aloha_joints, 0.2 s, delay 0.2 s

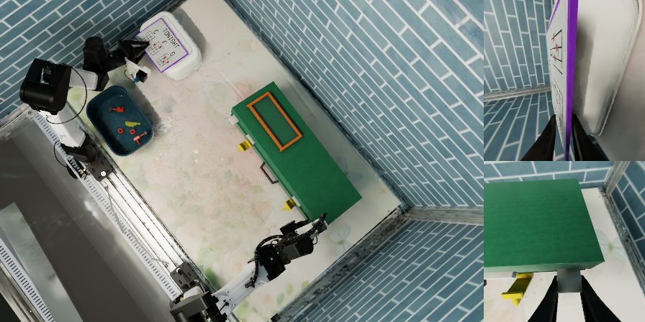R joints -10 94 53 -2 -4 -3, 434 -371 102, 72 -6 -69, -9 -100 -1, 28. L joints 37 110 36 51 39 104, 401 471 70, 95 -8 -31, -31 0 -95, 23. Camera 307 -181 1269, 8 10 -99, 77 -64 0
[0.647, 1.925, 0.629, 0.895, 0.689, 1.808, 0.25, -0.178, 1.639, 0.928, -0.036, -0.069, -0.054, 0.30]

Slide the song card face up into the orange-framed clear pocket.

[0.647, 1.925, 0.629, 0.895, 0.689, 1.808, 0.26, -0.169, 1.721, 0.869, 0.004, -0.066, -0.067, 0.23]
